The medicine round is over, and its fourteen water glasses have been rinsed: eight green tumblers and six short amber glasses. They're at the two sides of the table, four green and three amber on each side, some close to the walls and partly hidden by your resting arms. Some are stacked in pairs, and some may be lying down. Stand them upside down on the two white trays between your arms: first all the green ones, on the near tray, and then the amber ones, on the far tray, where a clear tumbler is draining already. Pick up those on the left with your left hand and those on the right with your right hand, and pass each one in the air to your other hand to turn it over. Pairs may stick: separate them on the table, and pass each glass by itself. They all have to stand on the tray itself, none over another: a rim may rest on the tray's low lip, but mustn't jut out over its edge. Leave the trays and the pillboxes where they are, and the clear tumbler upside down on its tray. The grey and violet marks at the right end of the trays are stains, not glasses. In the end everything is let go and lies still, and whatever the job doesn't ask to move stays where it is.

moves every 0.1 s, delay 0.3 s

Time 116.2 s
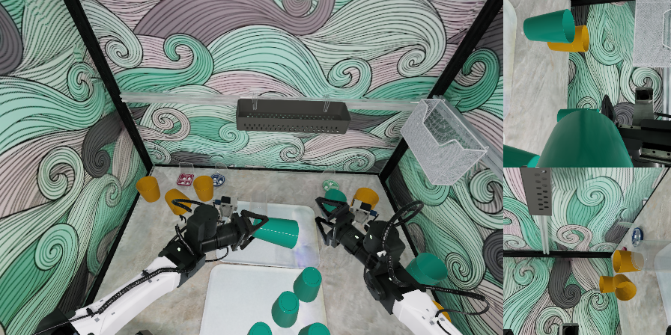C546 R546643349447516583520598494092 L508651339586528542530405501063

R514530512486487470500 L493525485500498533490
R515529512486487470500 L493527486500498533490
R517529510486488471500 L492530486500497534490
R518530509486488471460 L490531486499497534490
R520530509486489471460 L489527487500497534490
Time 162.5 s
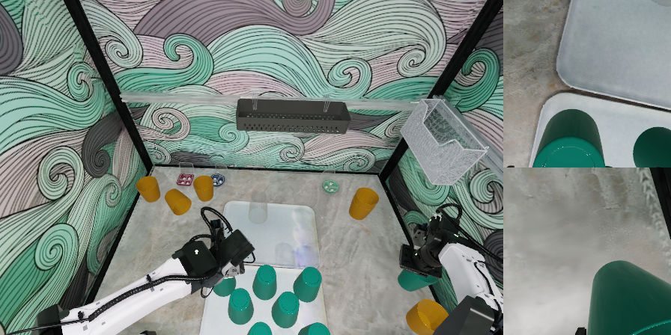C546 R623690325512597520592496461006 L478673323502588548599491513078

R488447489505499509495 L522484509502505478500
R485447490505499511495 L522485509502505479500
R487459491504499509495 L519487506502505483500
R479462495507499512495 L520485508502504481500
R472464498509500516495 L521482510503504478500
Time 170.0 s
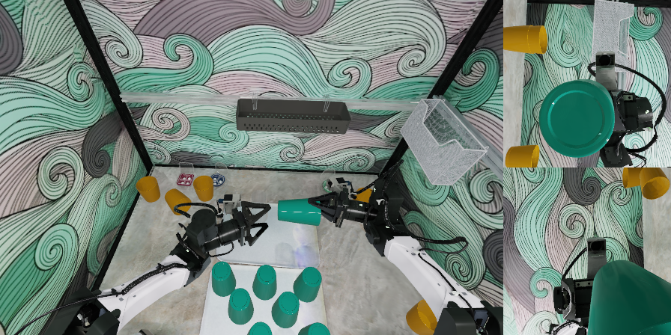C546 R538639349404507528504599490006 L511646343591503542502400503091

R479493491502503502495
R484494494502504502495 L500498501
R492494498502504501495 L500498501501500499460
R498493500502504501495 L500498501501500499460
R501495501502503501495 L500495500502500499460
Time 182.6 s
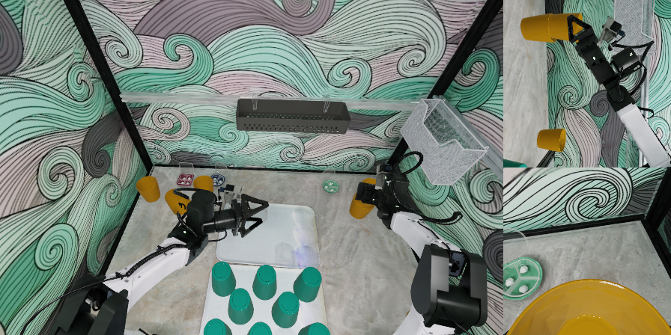C546 R612676394518552584598500479083 L509650349595513529514401499091

R500510499 L503491507501501493500
R500510499 L504492509500501493500
R500510499 L504493509500501494500
R500510499 L503493506501501496500
R500510499 L502491504502501497500
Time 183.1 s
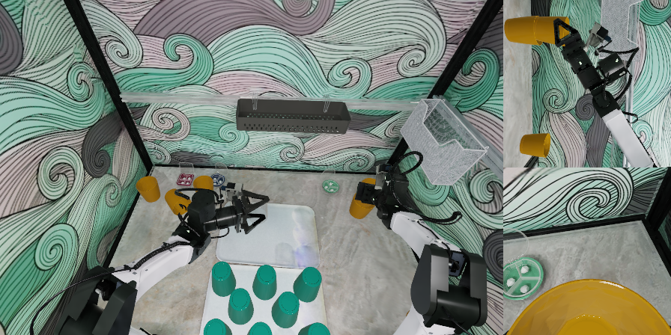C546 R611676394518552584598501479083 L510648351595506530506400502091

R500509499 L501490503502501497500
R500508499 L502491503502501497500
R500505499 L501492503502501498500
R500505499 L501493503502501498500
R500505499 L501493503502501498500
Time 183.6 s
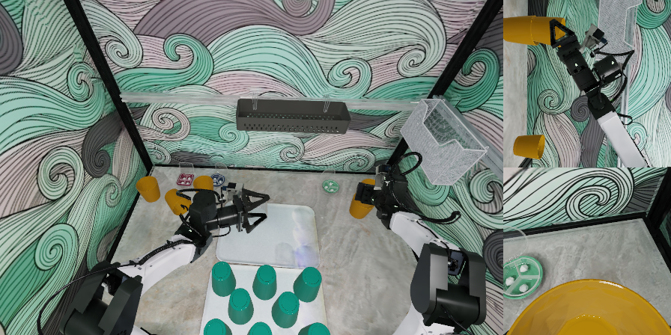C546 R612677394517552583598501479083 L511648353595504530503400504091

R500504499 L502493503502501498500
R500504498 L502494503503501499500
R500504498 L501494503503501499500
R500505498 L501494502502502499500
R500504498 L502494502502502499500
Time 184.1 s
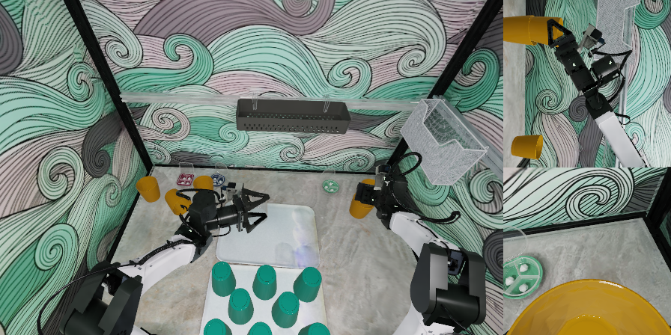C546 R612677394517553583598501479083 L511648353595503530502400504091

R500504498 L502494503502501499500
R500504499 L501495503
R500504499 L501496503
R500504498 L501495502
R500504498 L501495502
R500504499 L501496502
R500504499 L501496502
R500504498 L501496502
R500504498 L501495502
R500504498 L501495502
R500504499 L501496502
R500504499 L501496502
R500504499 L501497502
R500494497501500499490 L501496502
R499483495504500499490 L501496502
R499468492508500499490 L501496502
R498451491512499498490 L501496502
R498444492513500498490 L501496502
R489443490513499505490 L501497502
R480453487510498512490
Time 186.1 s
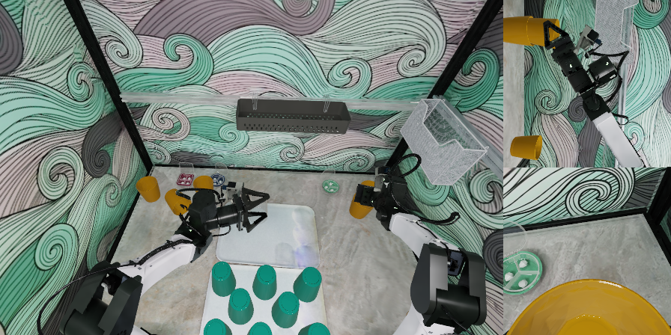C546 R611677392517552583598501479083 L511647353595503530502400503091

R470467483506496519490
R465476480503495524490
R463483478501495526490
R462486477499495528490
R462486477499495528490
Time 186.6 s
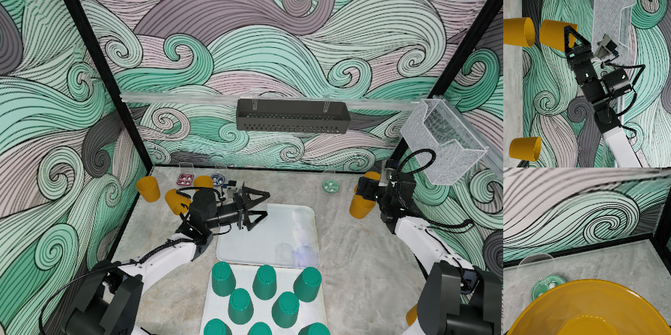C546 R606662390512543590597513481083 L511646353595502530502400502091

R462484477499495528490
R463483477499495528490
R463483477500494529490
R463483478500494529490
R462482478500494529490
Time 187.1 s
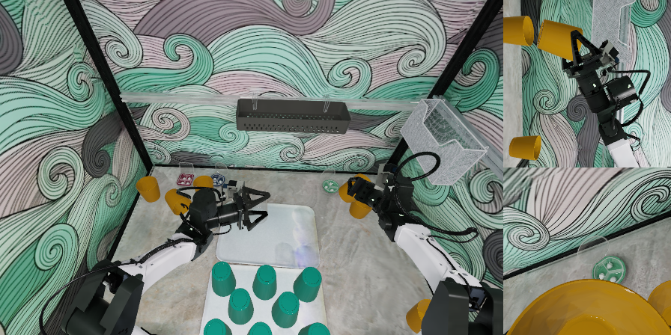C546 R590659384492542590588546486083 L511646353596502529502400502091

R462478480502495528490
R462475480503495528490
R464473480503495528490
R465472481504495528490
R465472482504495528490
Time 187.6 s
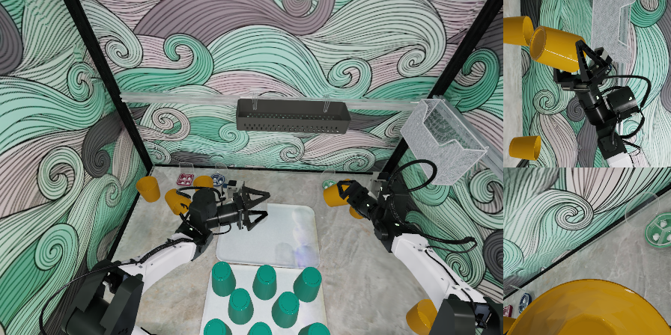C546 R577659377475540588570571488083 L511646353596502530501400502091

R465472481504495529490
R465471482504495529490
R466470481504496529490
R465468481505496529490
R466468481505496528490
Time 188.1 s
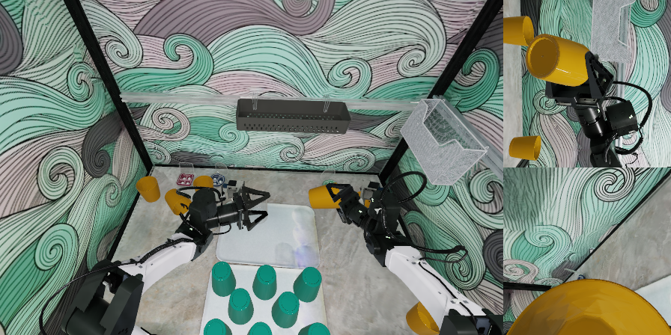C546 R563656372460529587543590490083 L511646353596502530501400502091

R478470487505498521490
R482471489505500517490
R485473490506501513490
R484477489505501511490
R487480490505501509490
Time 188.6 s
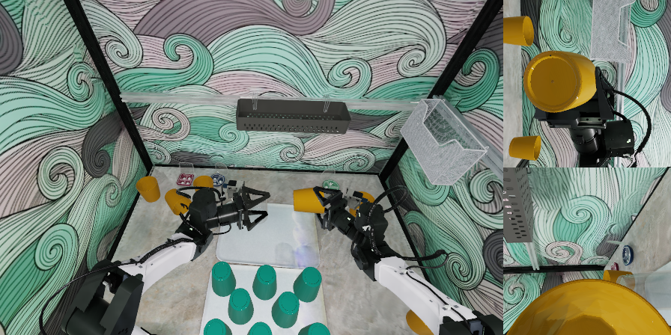C546 R548652366448514584513599492083 L511646353596502530501400502091

R492480493505502508490
R495481494505503506490
R496482495505503504490
R497484495504503503490
R498486495504503502490
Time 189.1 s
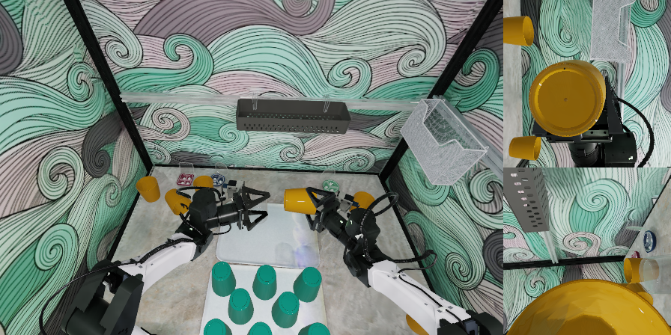C546 R541650363445508583503600493083 L511646353596502530501400502091

R498486495504502502490
R499486495504502501490
R501486496504502501490
R503486497504502501490
R504486497504502501490
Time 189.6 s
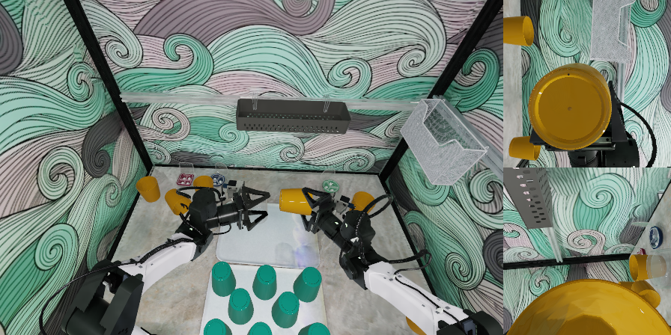C546 R537649362445506583501600493083 L511646353596502530501400502091

R504486497504502501490
R504486497504502501490
R504486497505502501490
R504486497505502501490
R504486497504501501490
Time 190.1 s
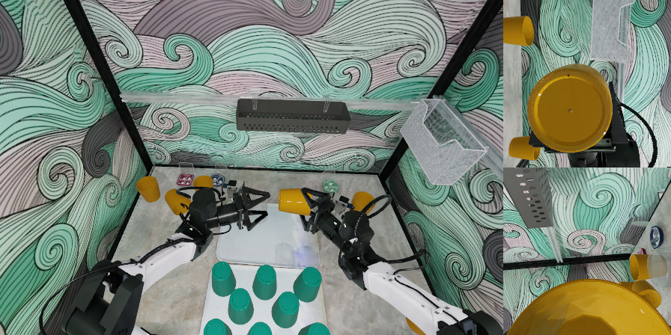C546 R537649362446506584501600493083 L511646353596502530501400502091

R504486497504501501490
R504487497504501501490
R504487497504501501490
R504487497504501501490
R504487497504501500490
R504487497504501500490
R503488497504501500490
R503491498503501500490
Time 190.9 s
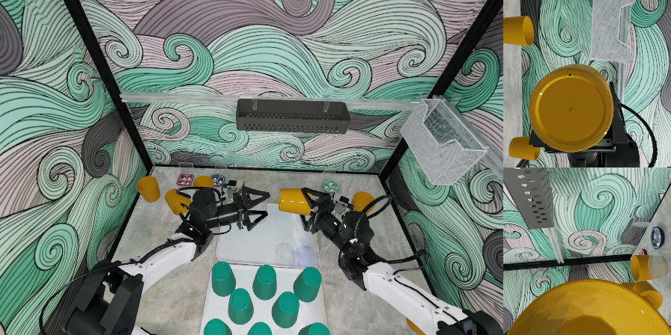C546 R537649362446506584500600493083 L511646353596502530501400502091

R503492499503501500490
R503492499503501500490
R503492499503501500490
R503492499
R503492499
R503493499
R503493499
R503493499
R503493499
R497494493501501500490
R492495488
R481496484
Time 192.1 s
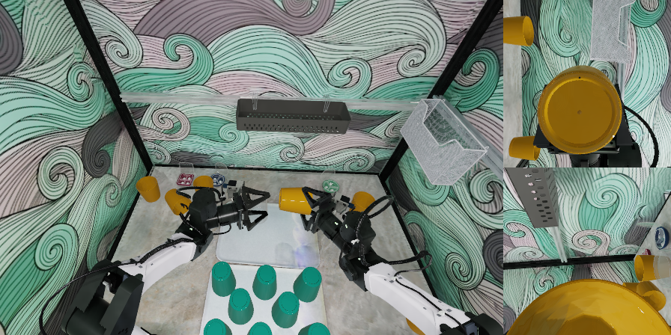C546 R537647362446504584500600495083 L511646353596502530501400502091

R473501484
R471504488498502499490
R473505491498503499490
R479505496498504499490
R483505500498505499490
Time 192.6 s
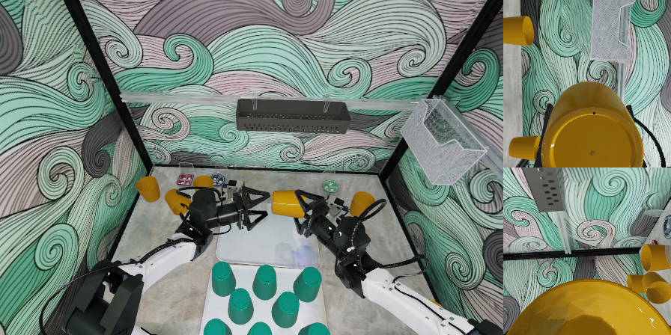C546 R527645355444502583499600498083 L511646353596502530501400502091

R491503504498504499490 L500500500500500500460
R496499506499504500490 L500500500500500500460
R499498507499503500490 L500498500501501499460
R499499506 L501498499502501499460
R500499507 L501498499502501499460
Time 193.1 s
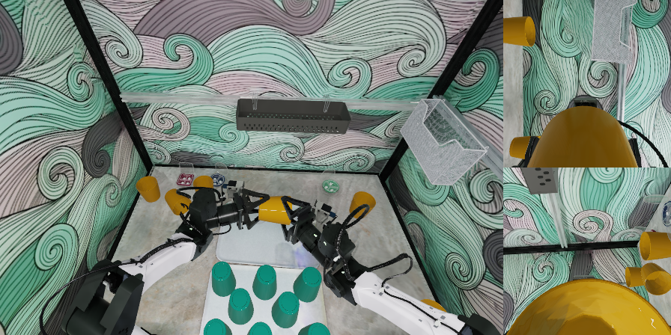C546 R521647352445503583500600497083 L511647354595503530502400503072

R499499506 L501498499502500499460
R500499506499502500514 L501497499
R500499506499502500510 L500497499
R501499506499502500510 L501497499
R501499506 L501497499
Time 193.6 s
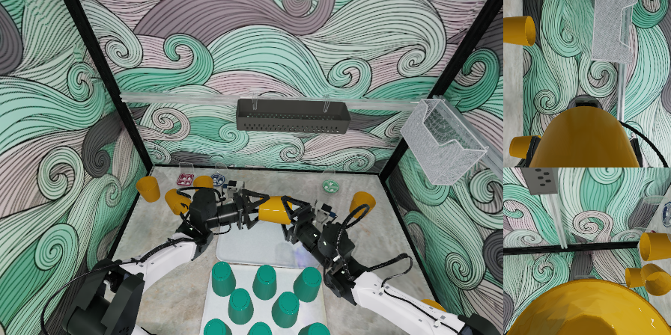C546 R521647353445503584500600497083 L511647354596503530502400503070

R510500502 L491498498502501501490
R521500498 L481499497502501503490
R533503497497500495500 L483503496503502508490
R543506498496499491500 L490508493504503513490
R539507499495498490500 L498509491504504514490
R531521504491494482500 L504508489506506518490
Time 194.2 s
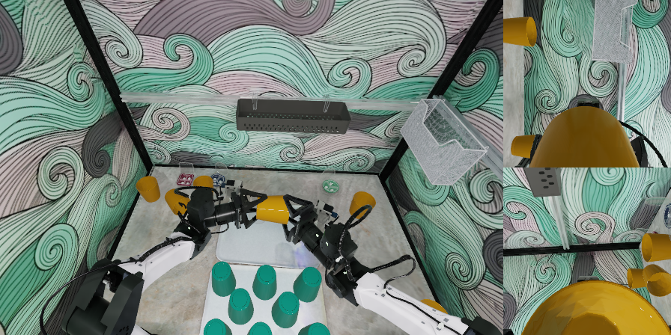C546 R524646352446502584499600497092 L509647355595503530503400503070

R526534509486492476500 L507508489507507521490
R527536516484491472500 L509510488508507524490
R527531516484490471500 L510515488507507526490
R526533515483489470500 L511522486506507528490
R527537513482489470500 L509528488504507529490
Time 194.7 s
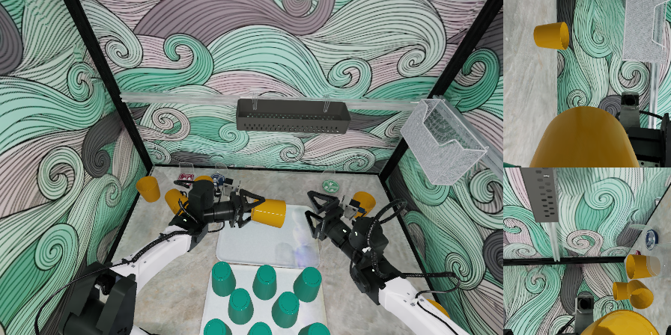C546 R543644356449513585514599493092 L507652356593523528524403497070

R529539511482489471500 L508533490503506530490
R531538509482489471500 L507535490503506531490
R532537508482489472500 L506534489503506531490
R533535508482489472500 L505531489504506530490
R533534507482490472460 L504529490504506530490
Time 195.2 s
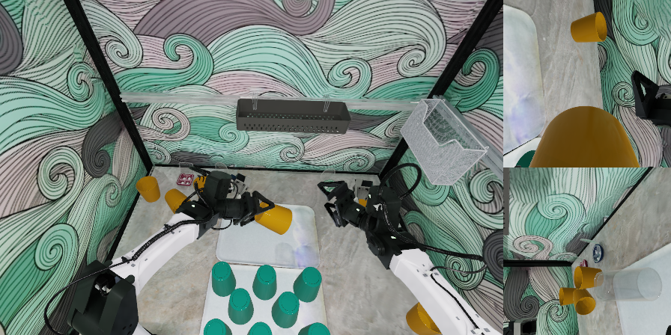C546 R555647364452537579542589483092 L512656354585546525550414487070

R535534506481490472460 L503528491504505530490
R537534505481491472462 L503527491504506530490
R539533505481492472483 L502527491504506530490
R541533504481493472491 L500526491504505530490
R541533503481493472500 L499526491504505531490
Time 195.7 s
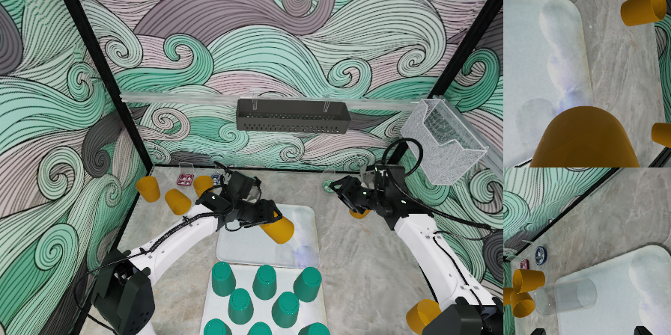C546 R568653373462562569569568477050 L516665353567570524574437478070

R542533503481493472500 L499526491504505531490
R543533502480493472500 L498526492504505531490
R542535503480494472500 L497529492503505531490
R541537502480494473500 L494530492503505531490
R531533495482496480500 L492523492502503524490
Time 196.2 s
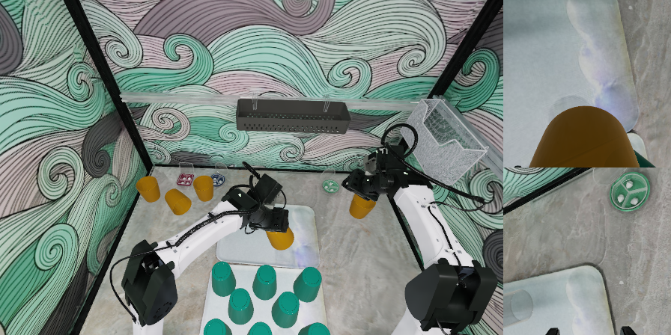C546 R582658381480579558588540476037 L521673351543586527588465469070

R525532492483497484500 L489524492501503519490
R520529490485497487500 L488524493501502514490
R518526494487498489500 L490524495501502512490
R516526494488498490500 L492528494500502511490
R513525494488498492500 L494527493500502510490
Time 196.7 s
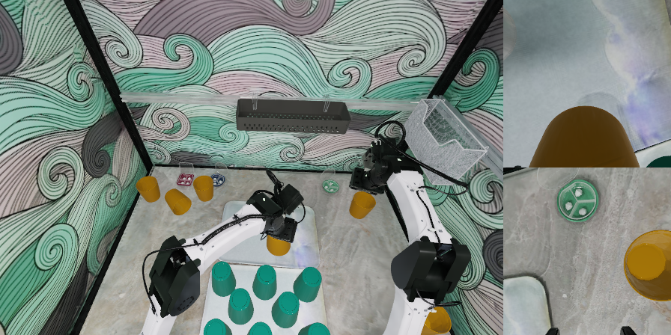C546 R592665386499588547597513477037 L522681351522593530593490464070

R511524493489499493500 L496524493500502508490
R509522493490499494500 L496520494500502506490
R507522492490499495500 L497518495500502505490
R507523493490499496500 L496518494499502505490
R507525494490499496500 L496518494499502505490
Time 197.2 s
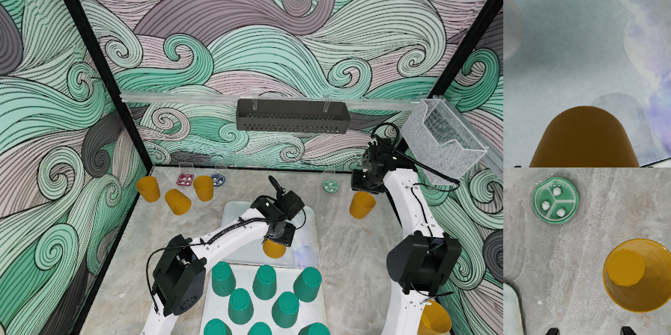C546 R597669388508590543598502479037 L521688351515594531593497464070

R506523494491499496500 L496518494499502505490
R505519494492500497500 L495515493499502505490
R504515493492500498500 L495513493499502505490
R504515493492500499500 L495511493499502505490
R503515492492500499500 L495510493499502505490
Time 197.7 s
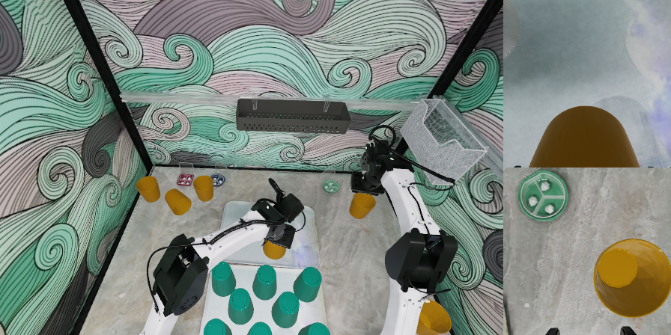C546 R598672388511591541598498479037 L521691351515594532593497463070

R503516491492500499500 L495509493499502505490
R503516490492500499500 L495509493498502506490
R503516490492500499500 L495508493498501505490
R503516491492500499500 L496506493499501504490
R503516490492500499500 L496505493499501504490
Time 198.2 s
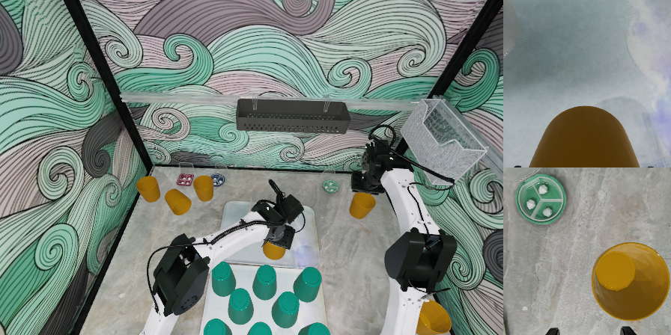C546 R598672389511590541598497479037 L521692351515594532593498463070

R503516490492500499500 L496504493499501504490
R503516490492500499500 L496504493499501504490
R503516490492500499500 L496504493499501504490
R503516490491500500500 L496504494499501504490
R502516490492500500500 L496504494498501504490
R501514492493499500500 L496504494498501503490
R500508494495499500500 L496504493498501503490
R500507494495500500500 L496504493498501503490
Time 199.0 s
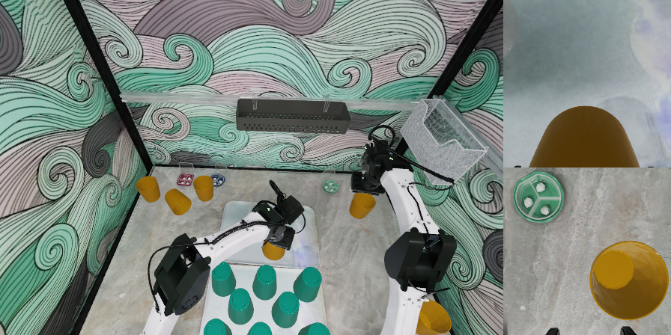C546 R599673388512591539598496479037 L521692351514594532593499463070

R500507494496500500500 L497504493498501503490
R501506495496500500500 L497504493498501503490
R501506495496500500500 L497504494498501503490
R501505495496500500500 L496504494498501503490
R501505495496500500500 L497504493498501503490
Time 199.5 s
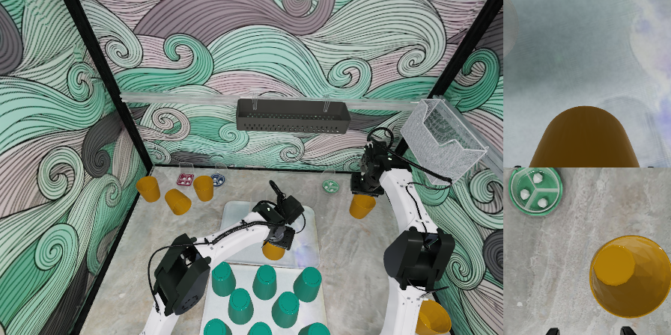C546 R599675388512592538598496480037 L521692351514594532593499463070

R501505495497500500500 L497504493498501503490
R501505496497500500500 L496504493498501503490
R501505496497500500500 L496504493498501503490
R502514500497500500500 L498508495498501503490
R503522503497500500500 L499511497498501503490
R505535509497500500500 L499514499498501503490
R506546513496500500500 L500515501499501503490
R504539511497500500500 L500511500
R505535510 L500506499
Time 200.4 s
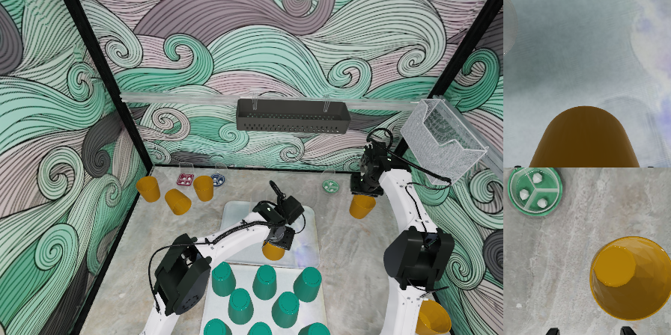C546 R599676388512592538598496480037 L521694351514594532593499463070

R506530509 L499504498
R506529510 L498503498499501502517
R507534508 L497503498499501503517
R506534506497500500490 L497503497499501503516
R506531506497500500490 L498503497
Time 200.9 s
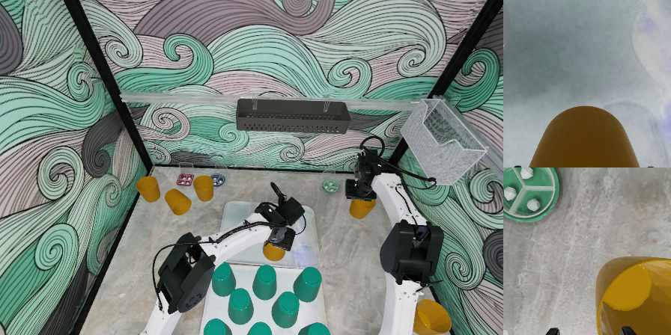C546 R599689393512592536598495480037 L521696352513594531593499462070

R505522504498500500480 L497492497
R504514501498500501485 L497481496
R504508499499500501487 L496468495499500501500
R503507498498500501495 L494460493498500500500
R501508497 L491461490496500501500
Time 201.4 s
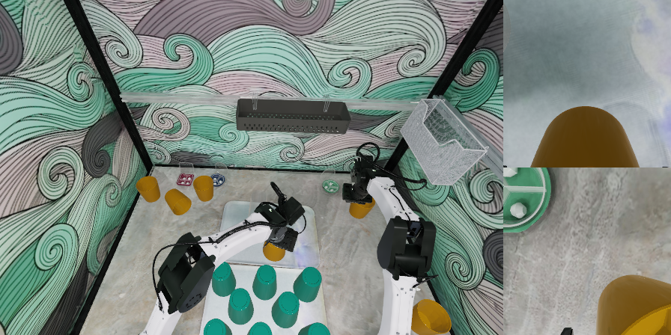C546 R601698396512593536598495480014 L522694352514594532593499462086

R501506497 L489459489495499493500
R501505497 L488460487493498486500
R501494496502500501492 L486466488492497480500
R501484495505500501492 L486469491492496476500
R499470493510500503493 L492474493493496476500
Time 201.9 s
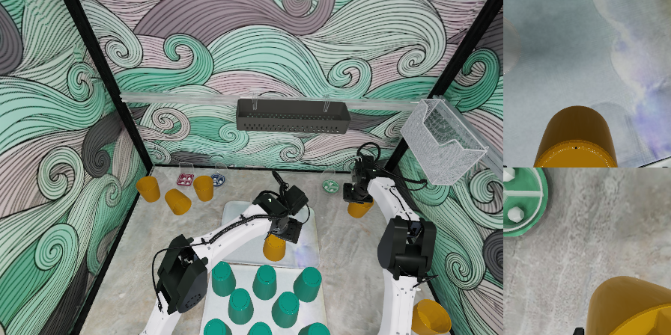C546 R601698396512592536598495480008 L523682352519593532592494462086

R498456493514500504493 L499478493495497476500
R498445495517499505493 L503479494496498478500
R493435498519499509493 L503478494496498478500
R489433498519499512493 L502475497497498478500
R485439495516499515493 L500475497497498478500
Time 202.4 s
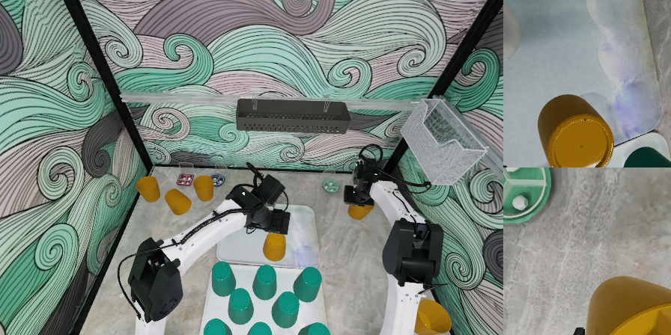C546 R600695392511591540598497481008 L517675352539589526590470469086

R476449489511498520493 L499473497497497476500
R470456485507496525493 L500470496496497473500
R464461481503495529493 L500468496496497471500
R462464477500494531493 L500465497496497469500
R460464475499494532493 L501464497497497469500
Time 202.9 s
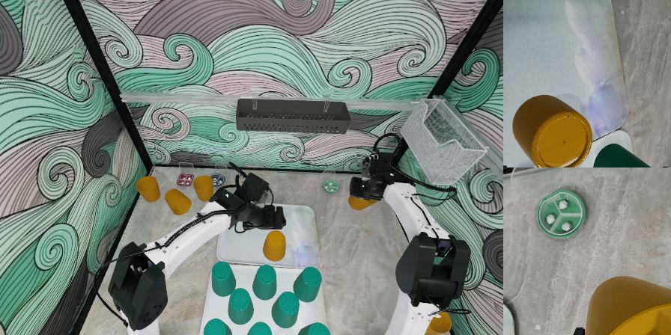C546 R596676390499583556598513483008 L516671352557579523582448476086

R459464473498493532493 L502463497497498468500
R458462472498493532493 L502462497497498468500
R458461471498493533493 L501461497497498468500
R458461471498493533493 L500460497498498468506
R458460471498493533493 L500459497499498468506
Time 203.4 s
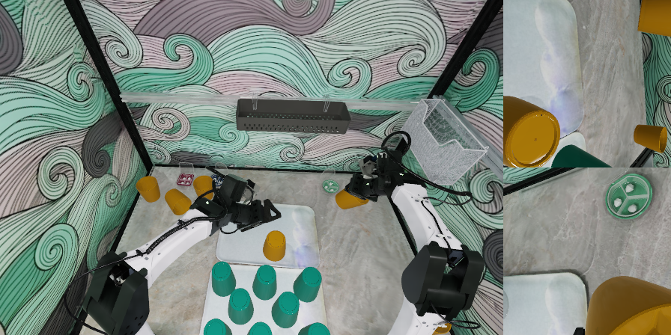C546 R583667385470577556589544488008 L514665353577559524563423487086

R458458472498492533493 L499457497499498468500
R458456474499492533493 L498456498499498467500
R458454475500492534493 L497456498500499469500
R458454474501492534493 L496456497501499471500
R456452474501491534493 L497459496502500476500
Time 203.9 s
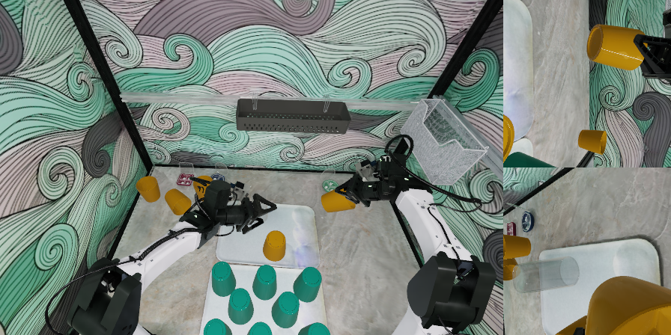C546 R570659377442564551569571489008 L513659354591533527535406499091

R455449474502490534493 L497464495503500480500
R455447475503489534493 L498471494503501486500
R457448475503490533493 L497480494503501491500
R468454480504491525493 L497486495502502495500
R471456482505492520493 L498491494502502497500
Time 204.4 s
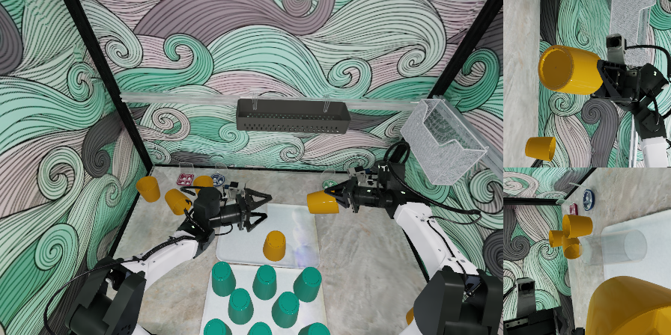C546 R556650369420537547536592488008 L512650355595507530506400503091

R474458484506493516493 L498493494
R473464482506493514493 L498494494
R475468482505494512493 L498495494
R481470485505495510493 L498495494
R485473486505496507493 L498496494
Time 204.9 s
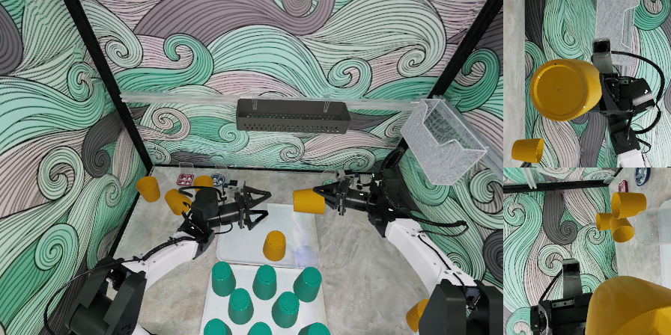C546 R544643365411518543514598489008 L512647355595503530503400502091

R488475488506497505493 L498496495
R488479488506497504493 L498496494
R489482489505498503493 L498496494
R489483490504498503493 L498496494
R490483490504499502493 L498496495
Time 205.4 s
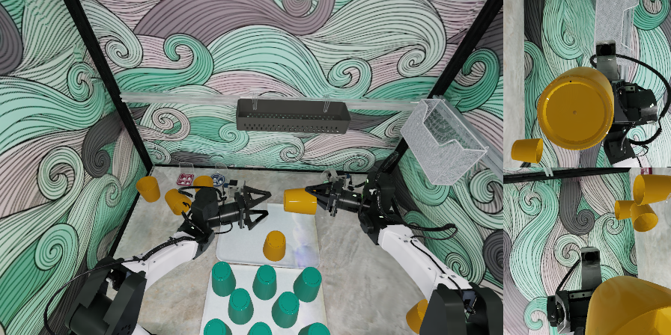C546 R539640362409511541508599490008 L512647355595503530503400502091

R493483491505499502493 L498496495
R496484492505499502493 L498496495
R498485493505499501493 L498496495
R498486494505499501493 L498496496
R498486493504499501493 L498496496
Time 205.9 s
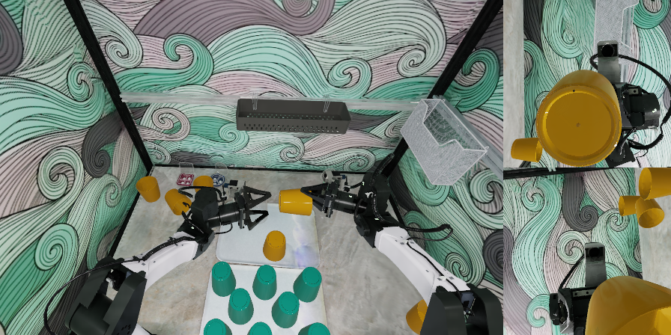C546 R536639361409509540506599490008 L512647354595503530502400502091

R498486493504499501493 L498496496
R498486493504498501493 L498496496
R498486493504498501493 L498496496
R498486493505498501493 L498496496
R498486493504498501493 L498496496
R498486493504498501493 L498495497
R498486493505498501493 L499495498
R498486493504498501493 L499496499
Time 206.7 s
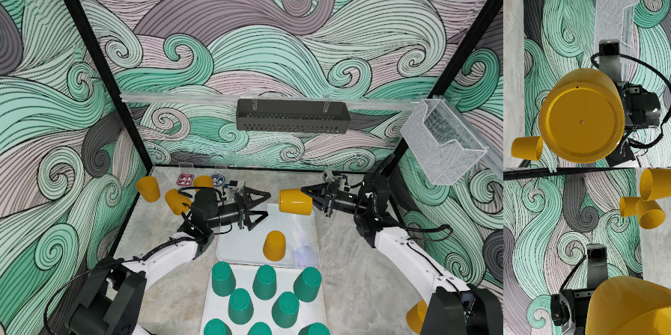C546 R536639361409509540506599491008 L512648354596503529502400503091

R498486493504498501493 L500497499
R498486493504498501493 L500497499
R498486493505498501493 L500498499
R498486493505498501493 L500497499
R498487493504498501493 L499497499
R498487494504498501493 L500498499
R498488494504498501493 L500497499
